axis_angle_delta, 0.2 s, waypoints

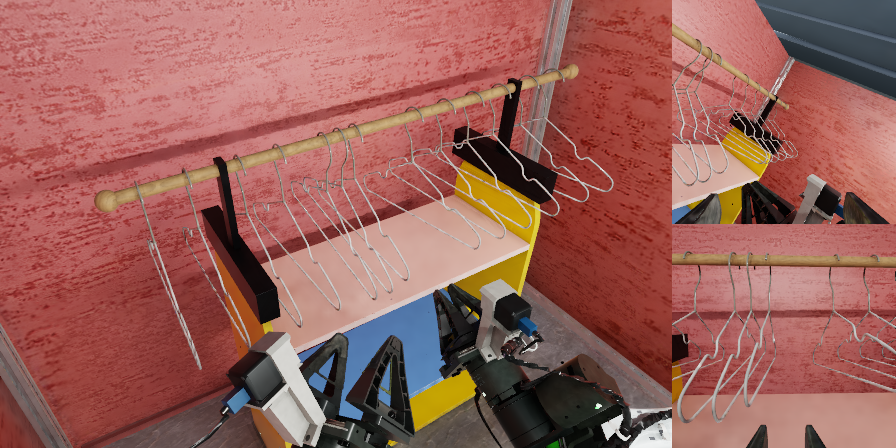R 358 10 498, 93 -2 38, -3 -100 1, 21. L 270 188 587, 56 -74 37, -79 -35 51, 70. Camera -2 351 952, 73 -37 -57, -47 -88 -3

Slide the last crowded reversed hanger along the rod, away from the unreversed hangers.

right position: 0.8 3.0 -0.2; rotation: -0.52 -0.19 -0.83 1.0; gripper: 2.1
left position: 0.0 0.0 0.0; rotation: -0.49 0.39 0.78 0.1; gripper: 7.0
